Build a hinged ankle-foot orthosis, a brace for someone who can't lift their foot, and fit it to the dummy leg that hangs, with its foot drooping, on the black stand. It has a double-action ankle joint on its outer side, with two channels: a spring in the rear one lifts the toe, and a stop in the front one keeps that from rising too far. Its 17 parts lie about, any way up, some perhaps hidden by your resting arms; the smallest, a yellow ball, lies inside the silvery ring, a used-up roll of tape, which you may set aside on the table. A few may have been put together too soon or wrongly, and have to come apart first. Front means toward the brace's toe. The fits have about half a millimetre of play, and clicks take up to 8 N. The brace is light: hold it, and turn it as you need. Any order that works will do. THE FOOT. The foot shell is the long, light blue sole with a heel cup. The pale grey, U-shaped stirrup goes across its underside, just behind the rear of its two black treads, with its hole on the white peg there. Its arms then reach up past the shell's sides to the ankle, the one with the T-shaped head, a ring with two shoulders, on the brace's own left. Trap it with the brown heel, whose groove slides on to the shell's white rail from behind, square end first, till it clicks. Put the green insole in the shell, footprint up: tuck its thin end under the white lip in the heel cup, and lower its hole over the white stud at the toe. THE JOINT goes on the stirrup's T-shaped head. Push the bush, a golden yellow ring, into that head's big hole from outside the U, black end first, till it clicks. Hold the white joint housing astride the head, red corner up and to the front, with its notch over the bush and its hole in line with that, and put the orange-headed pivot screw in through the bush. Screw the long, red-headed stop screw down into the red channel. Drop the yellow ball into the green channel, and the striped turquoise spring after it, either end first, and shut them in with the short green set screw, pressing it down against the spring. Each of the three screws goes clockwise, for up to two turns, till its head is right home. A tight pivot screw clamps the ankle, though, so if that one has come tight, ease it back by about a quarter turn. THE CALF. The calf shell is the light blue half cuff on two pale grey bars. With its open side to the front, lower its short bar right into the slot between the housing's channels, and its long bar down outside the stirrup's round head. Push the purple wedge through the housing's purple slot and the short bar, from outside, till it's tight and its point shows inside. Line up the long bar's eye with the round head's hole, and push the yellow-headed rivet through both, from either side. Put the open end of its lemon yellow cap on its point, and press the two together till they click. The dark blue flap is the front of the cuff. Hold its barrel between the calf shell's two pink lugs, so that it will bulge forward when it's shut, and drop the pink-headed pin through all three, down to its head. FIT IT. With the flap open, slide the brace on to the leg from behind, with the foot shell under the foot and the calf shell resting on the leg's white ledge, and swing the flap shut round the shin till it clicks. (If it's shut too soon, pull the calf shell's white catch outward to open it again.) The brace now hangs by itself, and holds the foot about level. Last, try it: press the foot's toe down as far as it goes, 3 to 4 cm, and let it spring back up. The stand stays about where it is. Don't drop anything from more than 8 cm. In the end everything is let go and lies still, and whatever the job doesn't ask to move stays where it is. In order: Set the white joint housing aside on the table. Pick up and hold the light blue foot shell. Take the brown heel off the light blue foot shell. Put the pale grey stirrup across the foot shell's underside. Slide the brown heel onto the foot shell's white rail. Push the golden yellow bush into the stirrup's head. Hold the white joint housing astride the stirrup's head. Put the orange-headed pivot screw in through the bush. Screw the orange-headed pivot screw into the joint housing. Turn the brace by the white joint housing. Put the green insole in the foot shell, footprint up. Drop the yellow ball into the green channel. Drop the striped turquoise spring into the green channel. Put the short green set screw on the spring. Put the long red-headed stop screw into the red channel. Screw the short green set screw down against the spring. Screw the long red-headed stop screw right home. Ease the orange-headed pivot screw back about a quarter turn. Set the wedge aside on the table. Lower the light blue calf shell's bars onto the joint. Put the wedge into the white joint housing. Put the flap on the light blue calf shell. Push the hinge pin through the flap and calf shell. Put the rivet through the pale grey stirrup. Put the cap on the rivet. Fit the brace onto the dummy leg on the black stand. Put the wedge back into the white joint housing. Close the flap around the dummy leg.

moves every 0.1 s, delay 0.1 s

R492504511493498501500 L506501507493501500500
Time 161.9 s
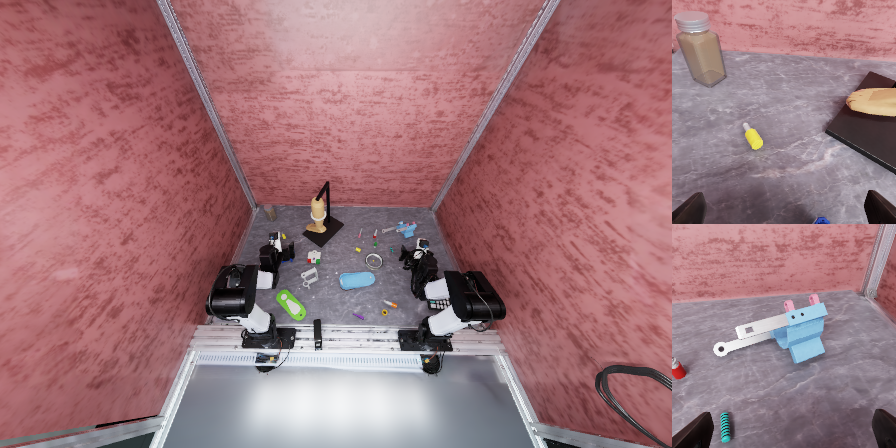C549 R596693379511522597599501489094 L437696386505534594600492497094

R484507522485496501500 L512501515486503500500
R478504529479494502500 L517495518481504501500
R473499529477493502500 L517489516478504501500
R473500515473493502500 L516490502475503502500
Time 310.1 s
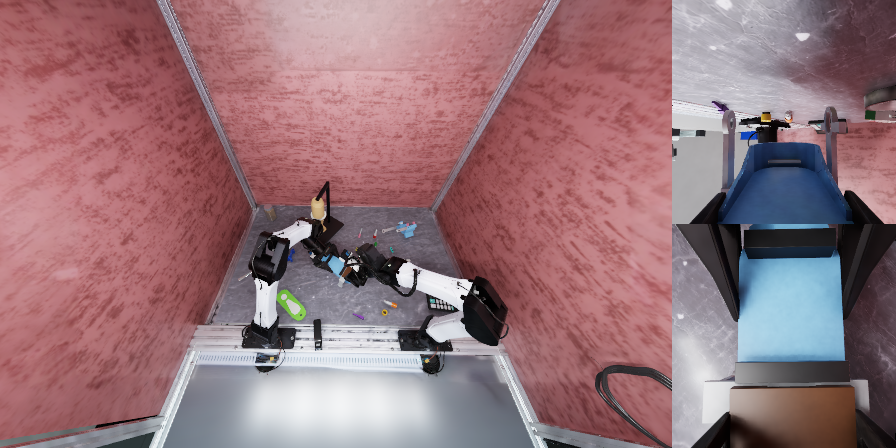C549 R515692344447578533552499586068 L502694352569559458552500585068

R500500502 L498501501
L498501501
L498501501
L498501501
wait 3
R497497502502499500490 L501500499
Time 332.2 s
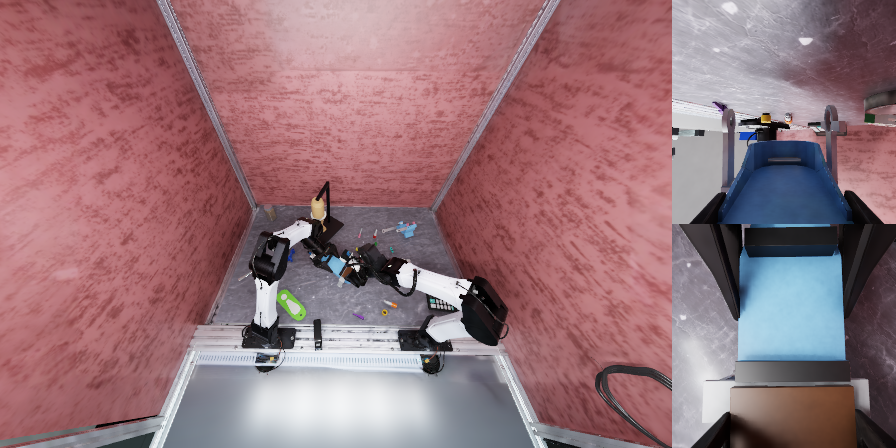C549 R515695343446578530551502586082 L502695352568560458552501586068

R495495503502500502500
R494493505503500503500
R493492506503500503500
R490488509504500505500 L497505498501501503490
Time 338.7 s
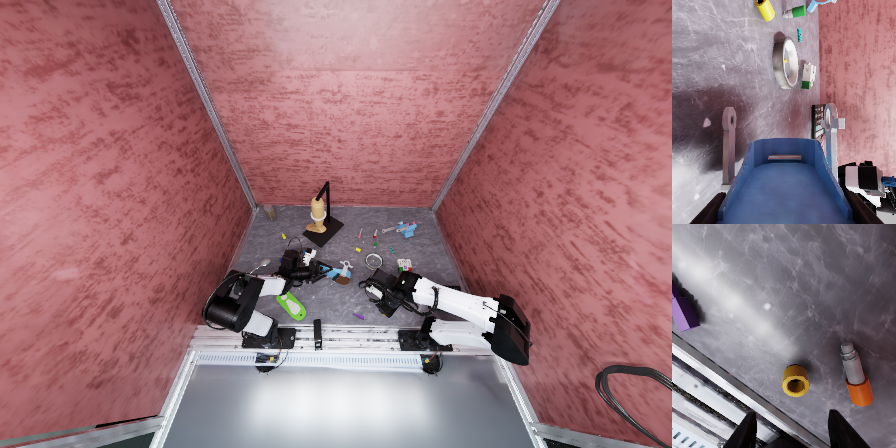C549 R552706309496600502572502570042 L495697348591534526537407493068

R505502497 L502483511511500497490
L502486508509500498490
L502489506506500498490
L502491505505500499490
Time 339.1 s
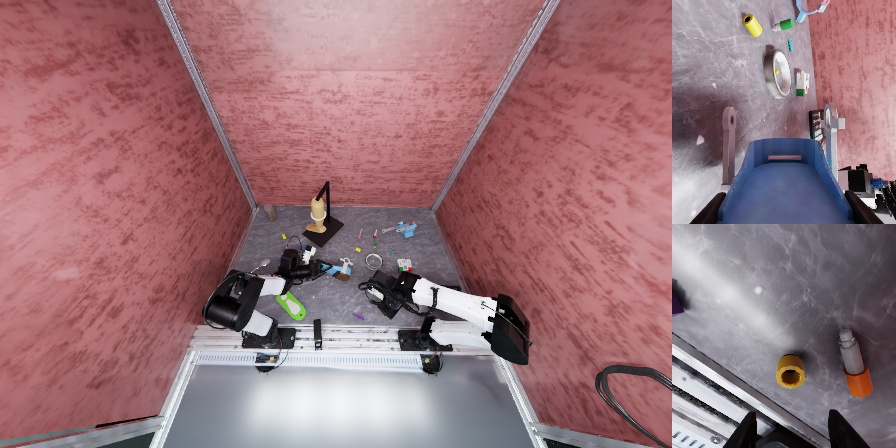C549 R553707308498600501572501570042 L495694350591531528536408486068

L502493504503500499490
L502495503
L501496501
L501498500
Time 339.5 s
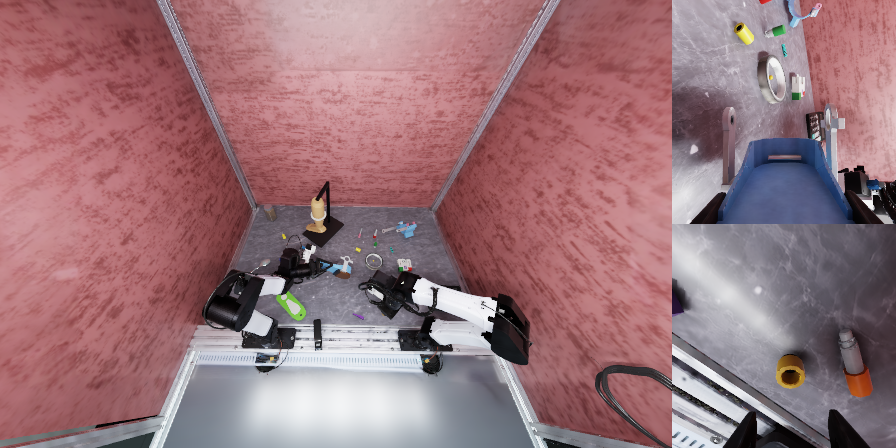C549 R553707308498600501572501570042 L495693351591529529535408484068

hold
hold
R499509501
R499515501
R498520501
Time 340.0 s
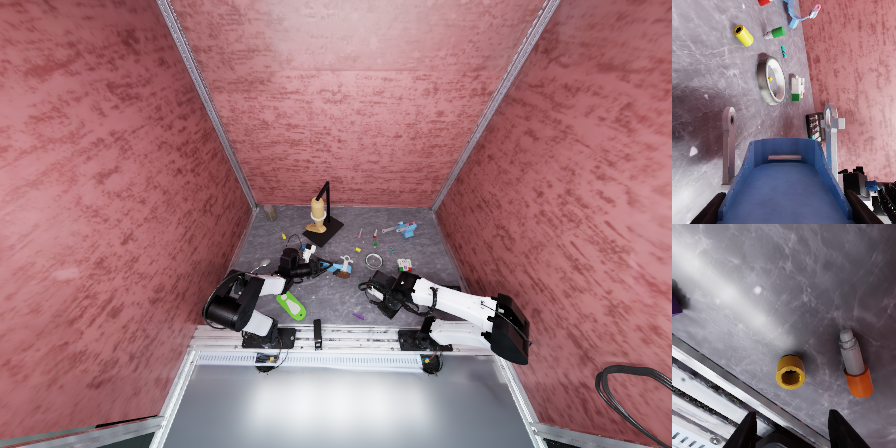C549 R554709308499600500572500570042 L495693351591529529535408484068

R495517503
R493510505502501503500
R493508505502501503500
R494508504502501503500
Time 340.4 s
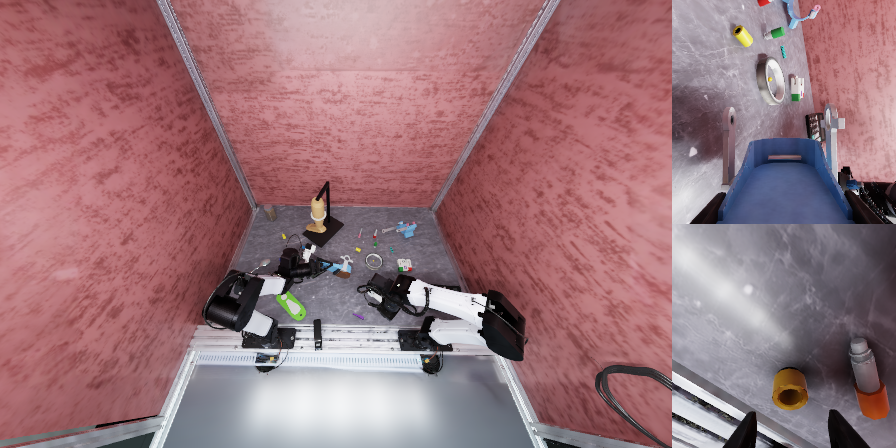C549 R554713308499600500572500570042 L495692351591529530535408483068

R496509503
R496510502
R496509503
R496508503
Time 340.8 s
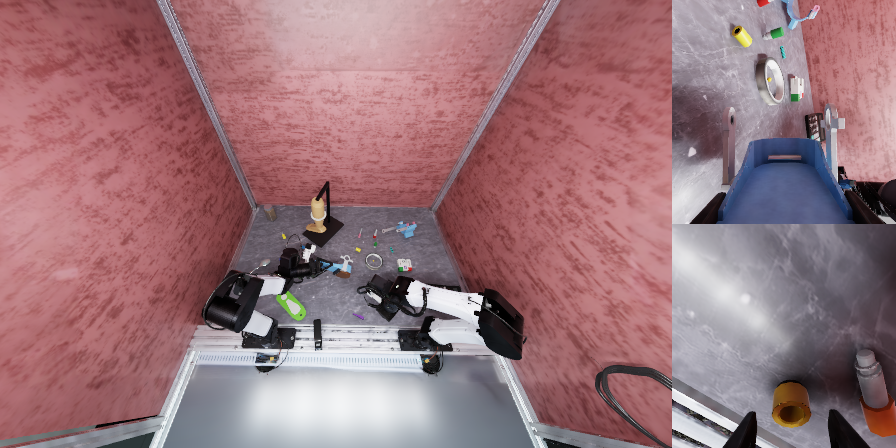C549 R554716308499600500572500569042 L495692351591529529535408484068

R496505503
R496502503
R497501502
R498501502
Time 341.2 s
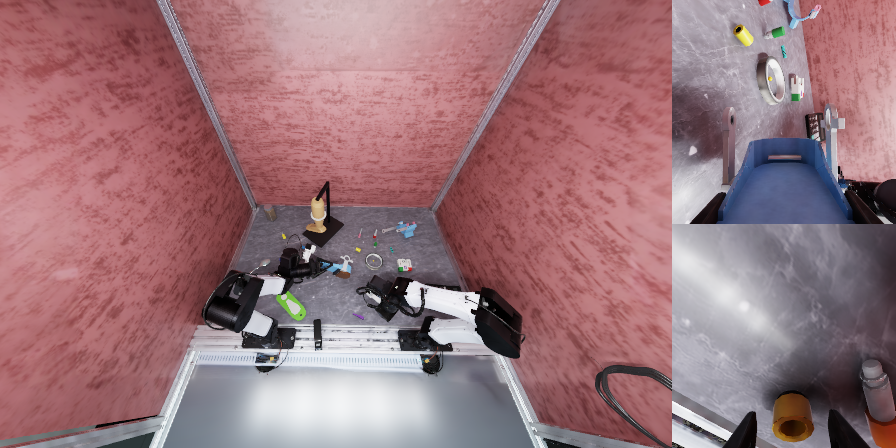C549 R553717308499600501572501569042 L495693351591529529535408484068

R498500501
hold
R499500501500500500460
R499500501500500500460
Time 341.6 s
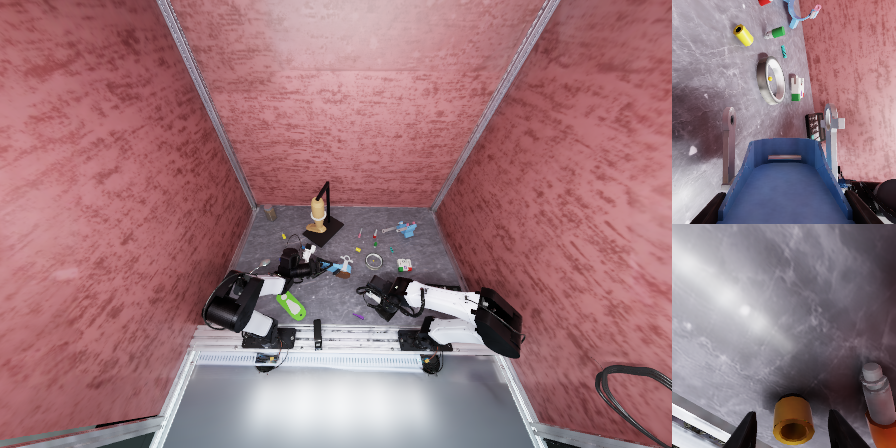C549 R553717309498600501572501569022 L495693351591529529535408484068

R499500500500500500480
R499500500500500500480
R500500500500500500480
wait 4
R498487503
R497475505500500501490
R485464520502500505490
R474458534505499508490
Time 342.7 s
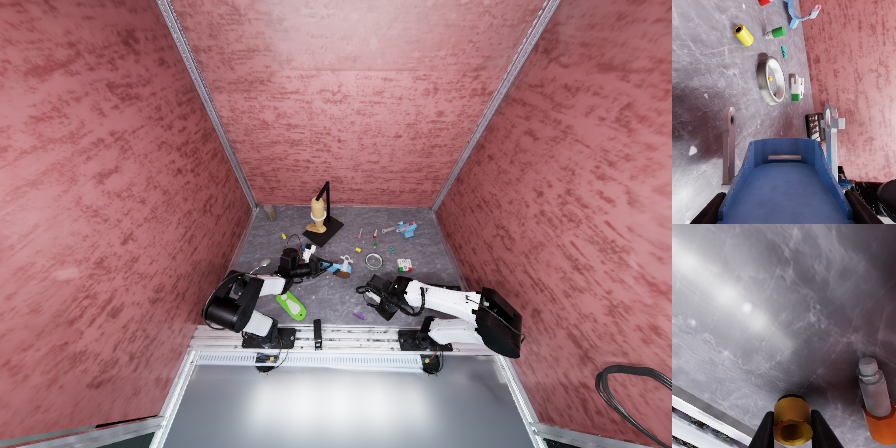C549 R552713310498600501572501569022 L495693351591529529535408484068

R467457544506498510490
R465460545505496510490
R465461545504495510490
R464460545505494511490
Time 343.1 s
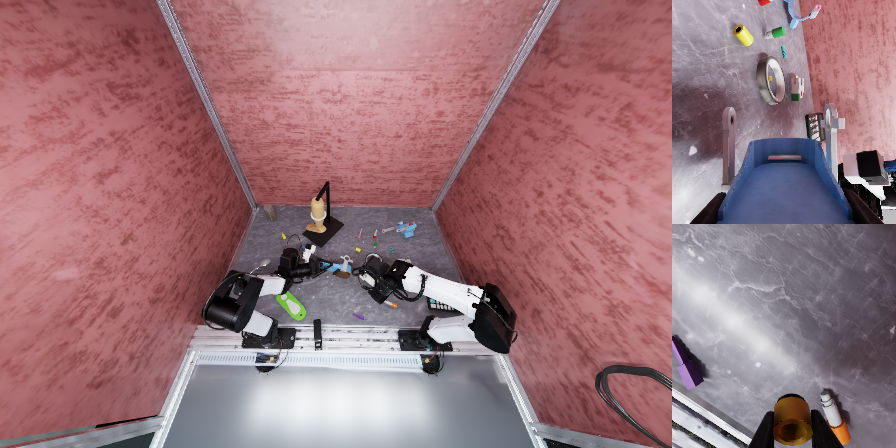C549 R541701325488599509573503569022 L495693351591529529535408484068

R463459546505494512490
R463459545505494512490
R462458546505495512490
R462458545505495513490
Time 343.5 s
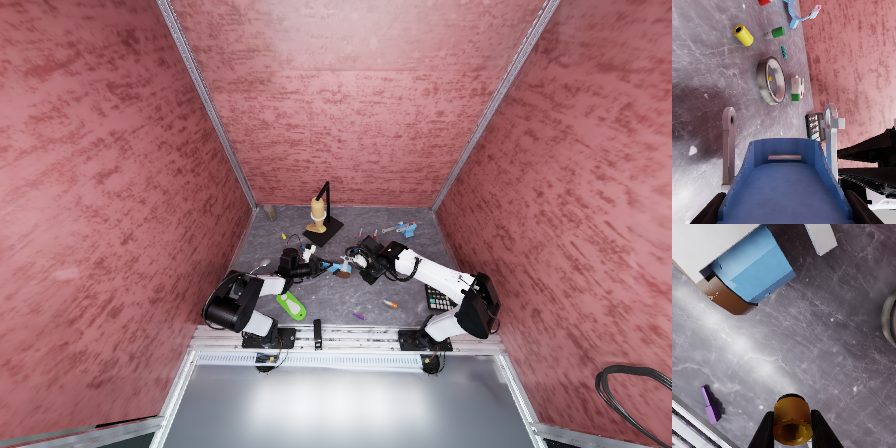C549 R530689341477596515570506571022 L495693351591529529535408484068

R467464539505495511490
R473471531504495510490
R479478523502496508490
R483481519502497507490
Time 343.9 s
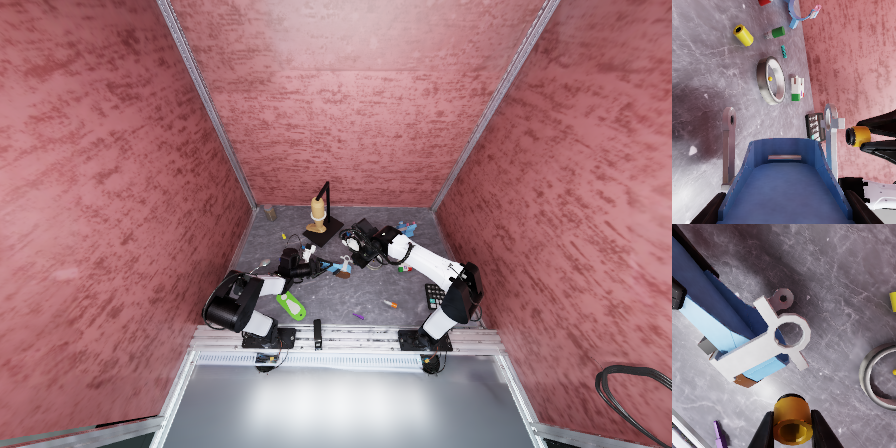C549 R521682352469593518568508573022 L495693351591529529535408484068

R487484514502497506490
R489490510502497505490
R490495508501498504490
R490498508501498504490
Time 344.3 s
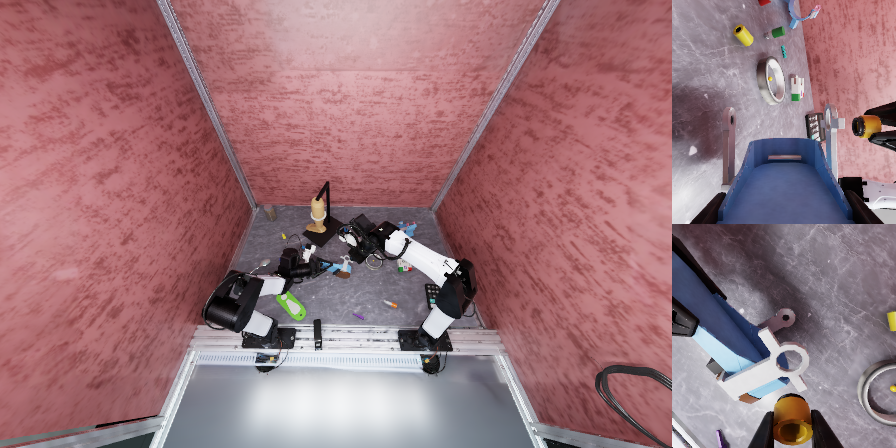C549 R518681354467593518567509574022 L495693351591529529535408484068

R489498509502498504490
R487497509503498505490
R487498509503498505490
R487499509503498505490
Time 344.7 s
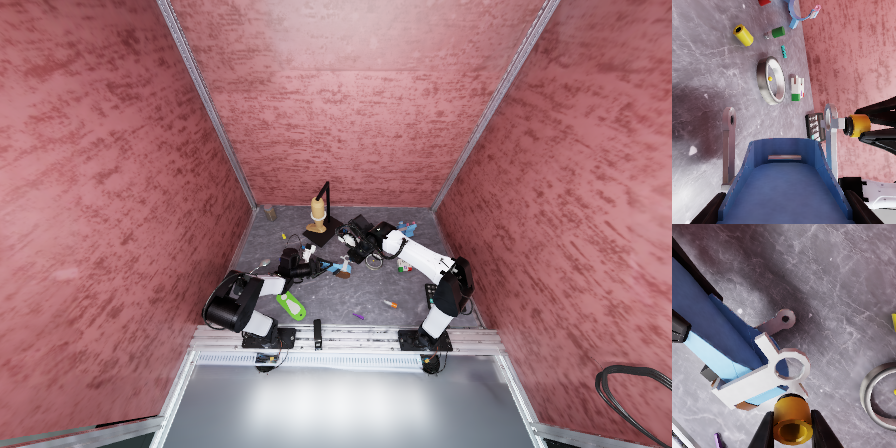C549 R518683356467593517567510574022 L495693351591529529535408484068

R489499508503498505490
R491497506502498504490
R492497504502498504490
R493497503501498504490
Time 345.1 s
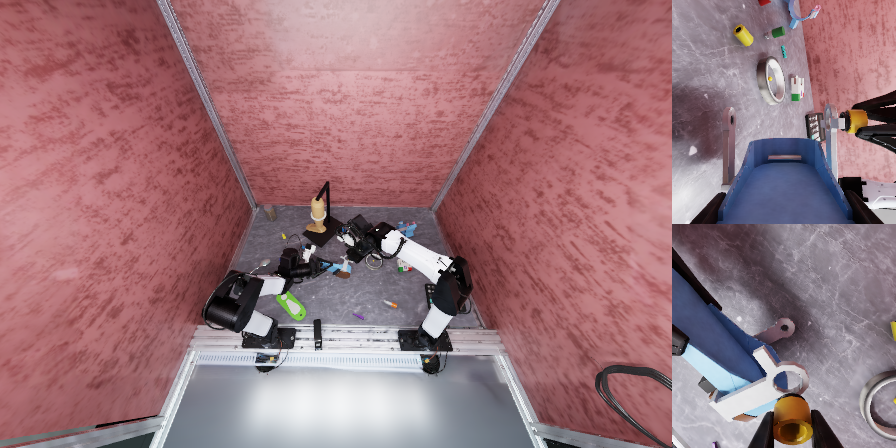C549 R517683357466592518566509574022 L495693351591529529535408484068

R493497503501498504490
R494497503501498503490
R495498503501499503490
R497498502
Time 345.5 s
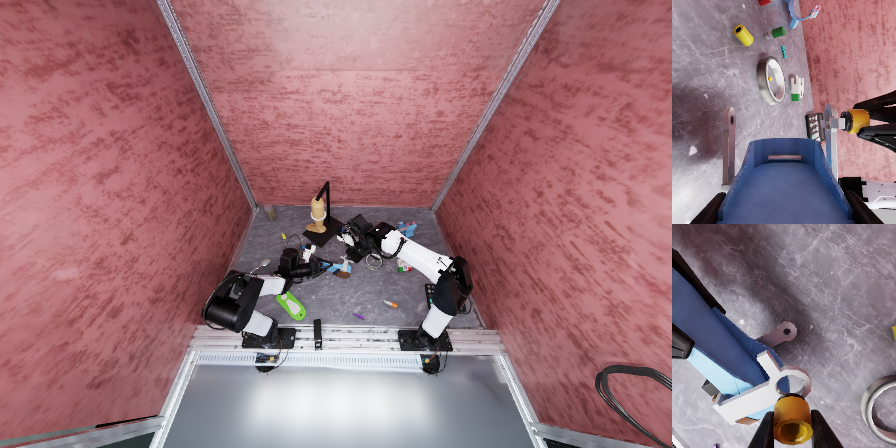C549 R515683357464592519566510575022 L495693351591529529535408484068

R498498502
hold
hold
hold
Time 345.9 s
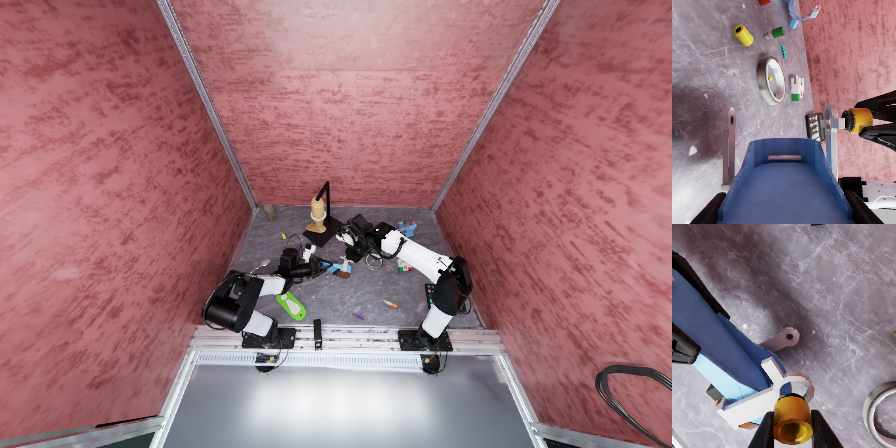C549 R514682357463591519565511575022 L495693351591529529535408484068

hold
R500502500497499496490
R500504501493499492490
R499505502491498489490
R501504501490498489490
R505503497492499491490
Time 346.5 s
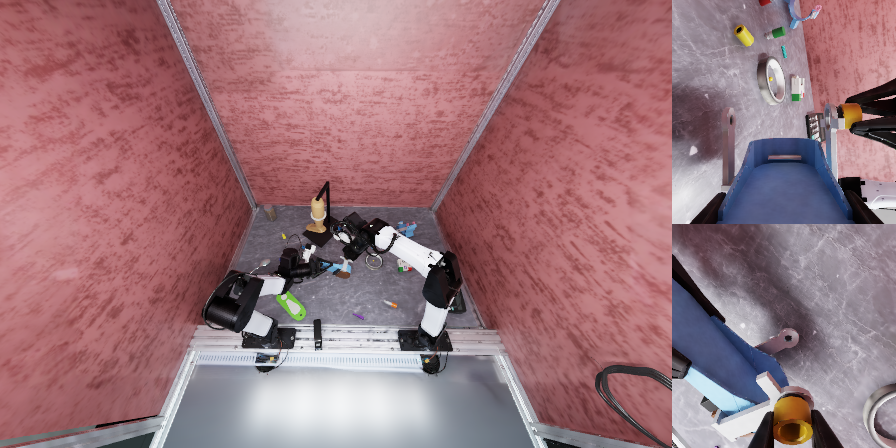C549 R513685359469594512564512576022 L495693351591530530535408485068

R506504495494500493490
R504503496496500495490
R502502498497500496490 L501498500
R503501501500501499490 L501498500
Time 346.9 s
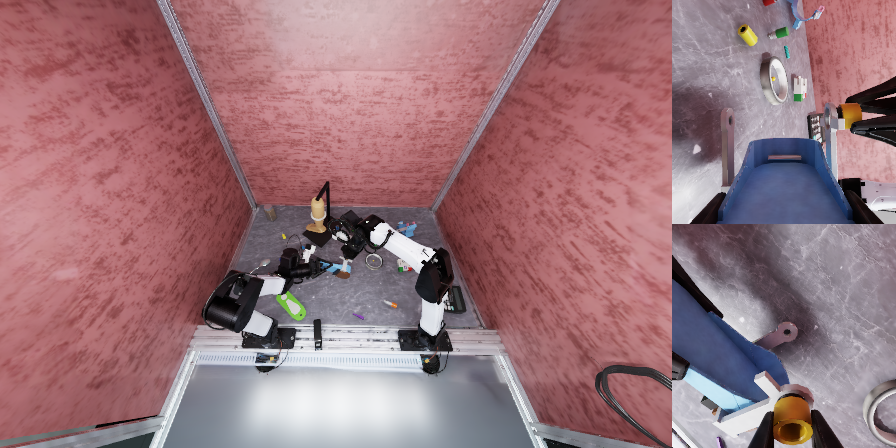C549 R513685359472596508565512575022 L495693351591530530536408485068

R504501502503502502490 L501498500
R504502501506502506490 L501498500
R504501499508502509490 L501496500
R504500499508502509490 L502495500503502498490
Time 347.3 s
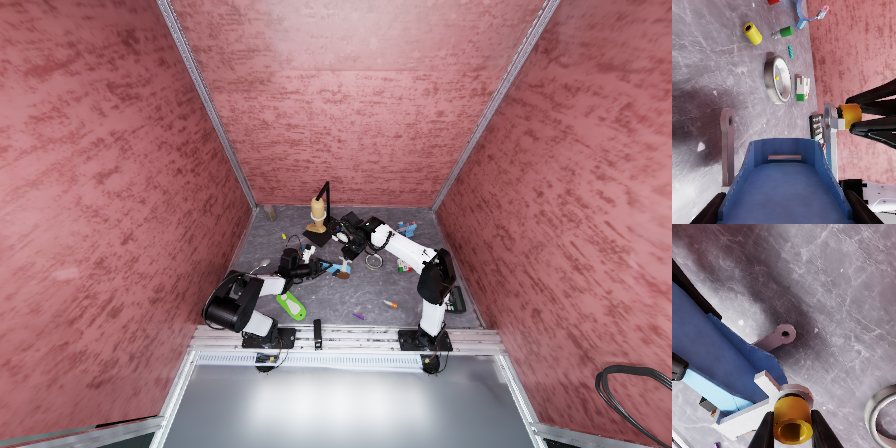C549 R513687359468594512564512576022 L494694351590531530536408487068

R502498500507502508490 L502496500502502499490
R501496501504502505490 L502496500
R501497501502502503490 L501497500
R501497501 L501497500
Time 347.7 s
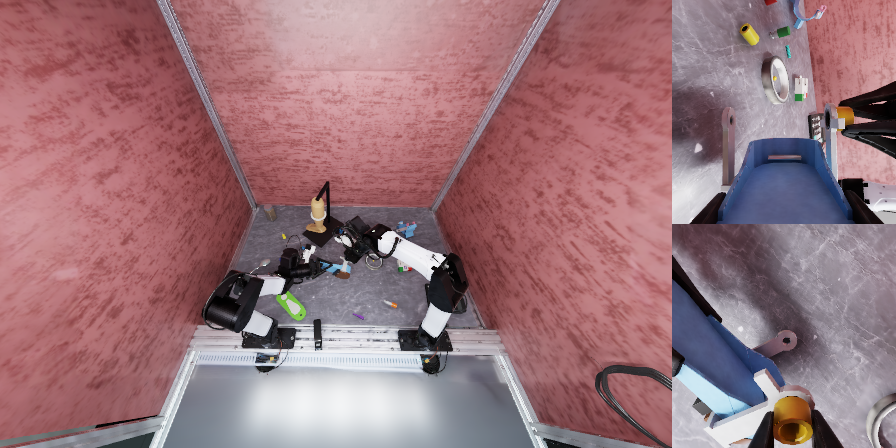C549 R513687359463591518563511577022 L495694351590531530536408486068

R503497500 L502497500
R503497500 L502497499
R503497500 L502497500
R502498500 L501498500
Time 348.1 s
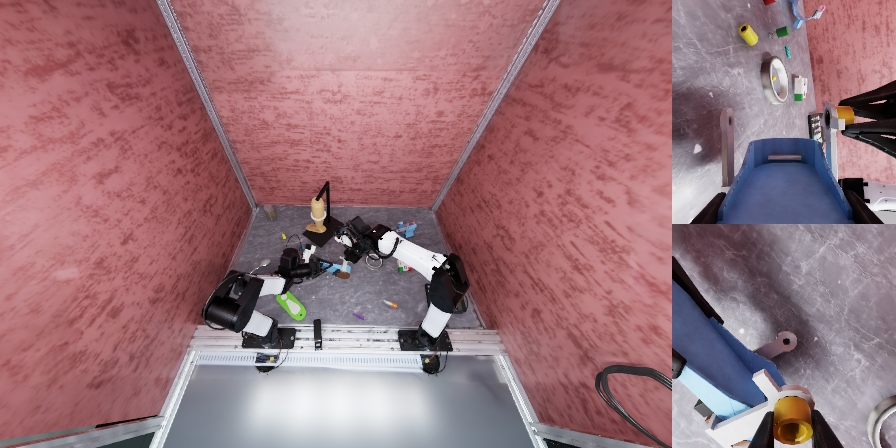C549 R513687359462591518564512576022 L495693351591530530536408485068

R502499500
hold
hold
hold
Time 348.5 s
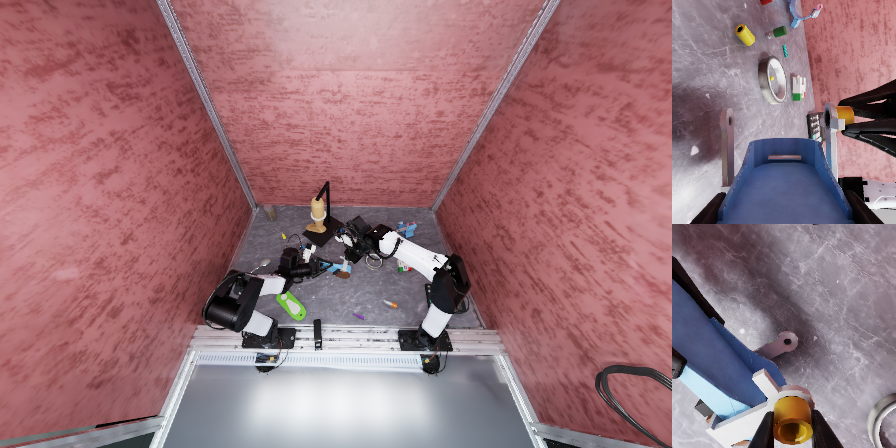C549 R513686359462591518564512576022 L495693351591530529535408484068

R500501500 L501496499502501498490
R499502499 L502492499503502498490
R499502499499500498490 L503489499505502497490
R498503498 L504485499506503496490
R498503498 L504482499508504496490
R498504499 L505478499509504495490
R499504500499499497490 L506476499510505494490
R499505500499499497490 L506473499511506493490
R499505500499499497490 L507472499512506493490
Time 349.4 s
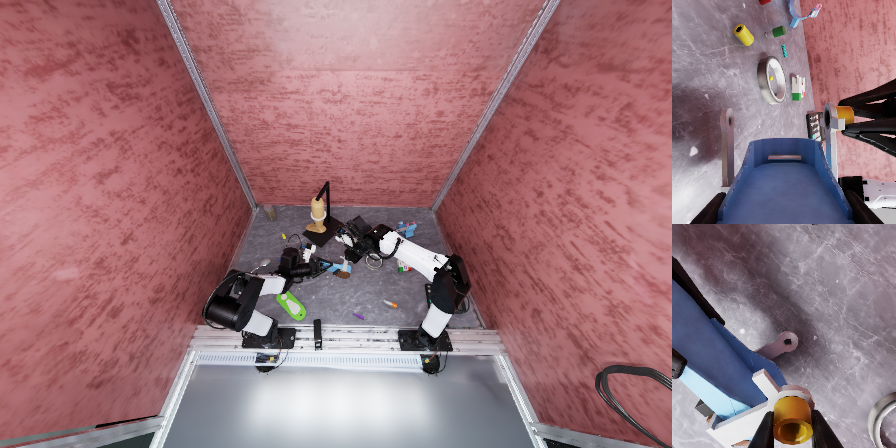C549 R514686359462590519565512575022 L495693352591529529535408484068

R499506499498499497490 L508470498513507493490
R499508499498499496490 L509467498514508492490
R499508499498499496490 L509466498514508492490
R499509499498499496490 L509467498514508492490
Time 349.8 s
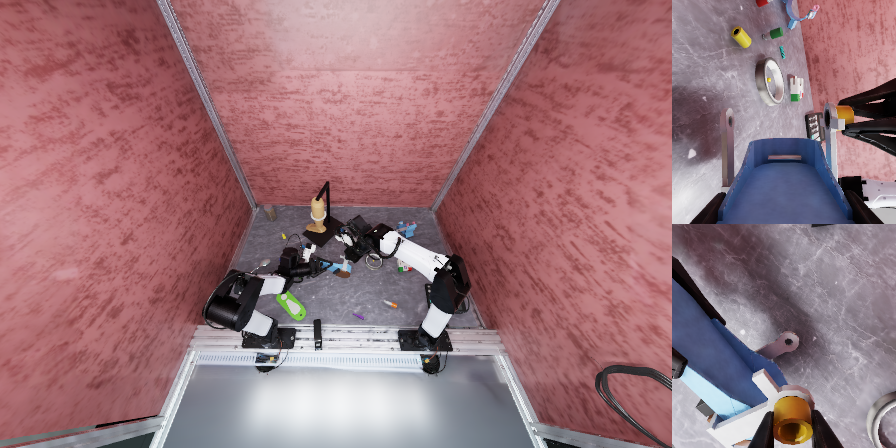C549 R514685359462590519565512575022 L495692352591528529534408482068

R499510498498499496490 L509468497513508492490
R498510499498499496490 L509468497513508493490
R499510499498499496490 L509468497513508493490
R498510498498499496490 L509468497513508493490
R498511499498499497490 L508469497513507493490
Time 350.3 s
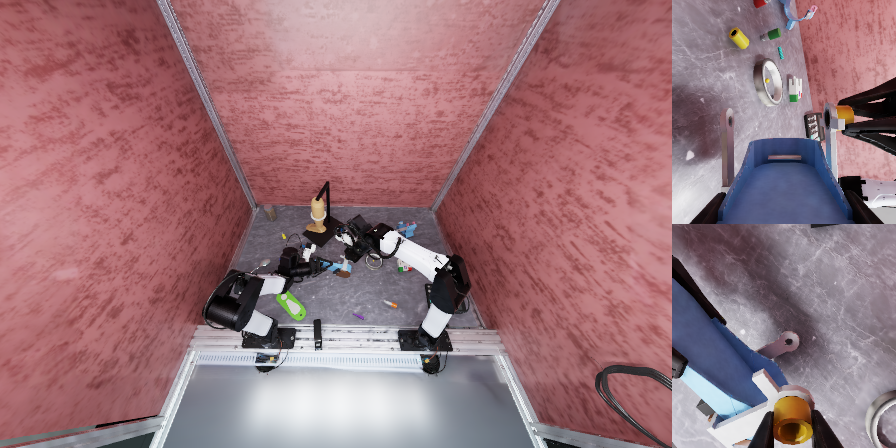C549 R514685359462590519565512575022 L495692352591528529534408482068

R498512499498499497490 L508470497512507493490
R498512498498499497490 L508471497512507493490
R498513499497499497490 L508471497512507493490
R498514499497499496490 L507473497512506494490
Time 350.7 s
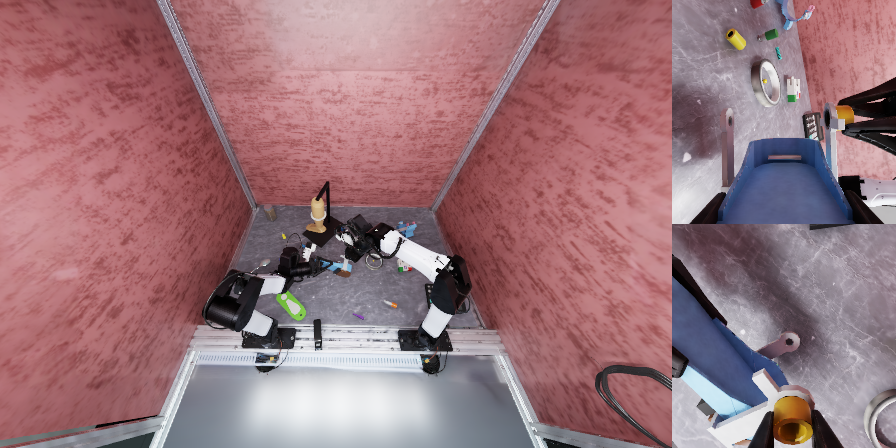C549 R514684359461590520565511575022 L495691352592527529533408481068

R497516498497499496490 L507474497511506494490
R497518498497499496490 L507476497511506494490
R497520498496499496490 L507478497510506494490
R497521498496499496490 L507479497510506495490
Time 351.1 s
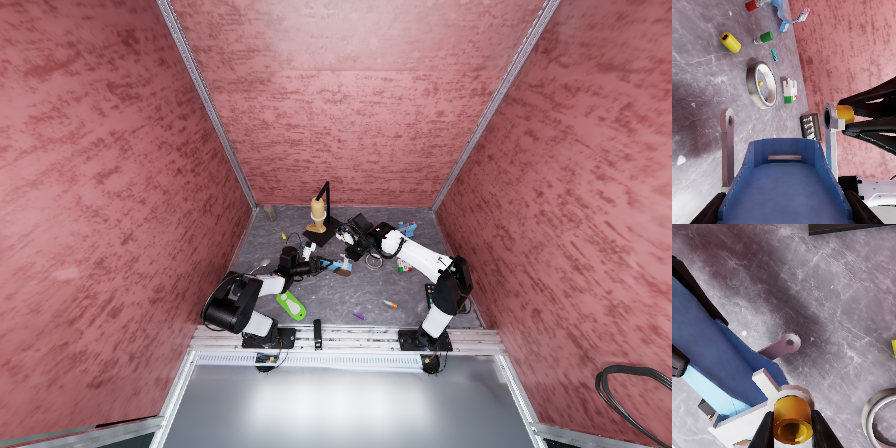C549 R514682359461590521565511575022 L495690352592526529533408480068

R497522498496499496490 L505486497508505496490
R497522498496499496490 L503492498505503497490
R497522498496499495490 L503492497505503498490
R497522498496499496490 L501496498503502499490
R497522498496499496490 L500500498501501499490
R497522498496499495490 L500504498501501500490
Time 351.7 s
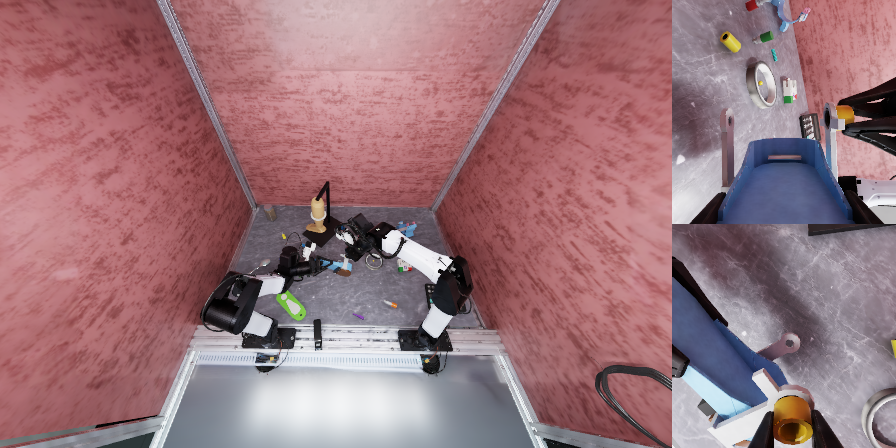C549 R514682359461590521565511575022 L495689352592526529533407481068

R497522498496499495490 L500504498
R497521498496499496490 L499507498500500501490
R497521499496499496490 L498510498498499501490
R497520499497499496490 L497512498497499502490
R496520499497499496490 L497515498496498503490
R496520499497499496490 L497515498496498503490
R496520499497499496490 L497515498496498503490
R496520499497499496490 L497515498496498503490
R496520499497499496490 L497515498496498503490
R496520499497498496490 L496515498496498503490
R496520499497498496490 L496515498496498502490
R496520499497498496490 L497515498496498502490
R496520499497499496490 L497515498496498502490
R496520499497499496490 L497515498496498502490
R498515500497499497490 L497514498496498502490
R500510501498500498490 L497514498496498502490
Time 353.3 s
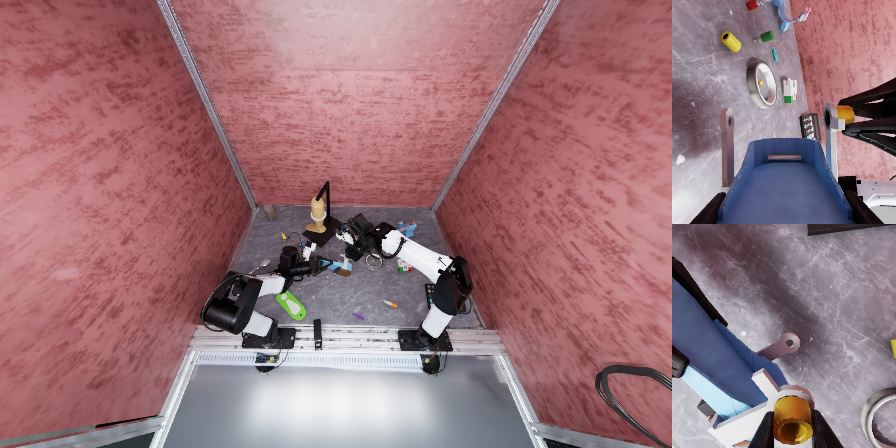C549 R514682359461590521565511575022 L496690352592527529533407481068

R499509501498500498514 L496513497496498502490
R498509500498499498508 L496512497496498502490
R498509500499499498506 L496512498496498503490
R498508500 L493517501493495504490
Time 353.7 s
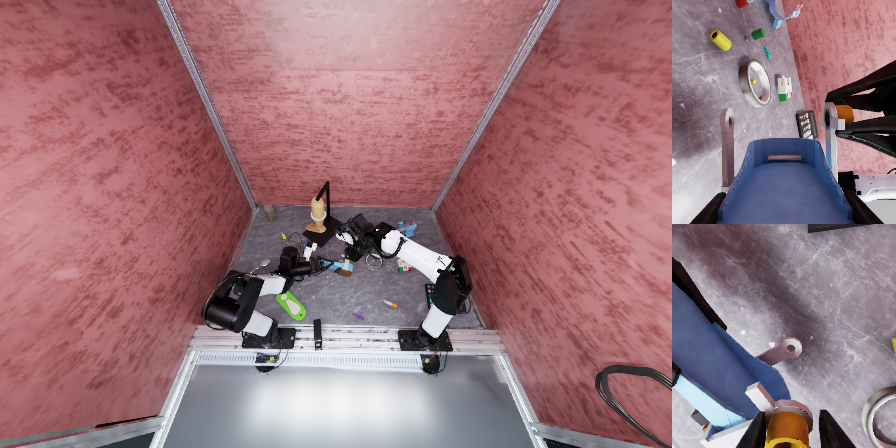C549 R514683359462590520565511575030 L496689351593524527531407477068

R498508501 L493516501493495504490
R498507501 L494515501493496504490
R498506501 L494514502494496504490
R499504502 L495513502494496503490
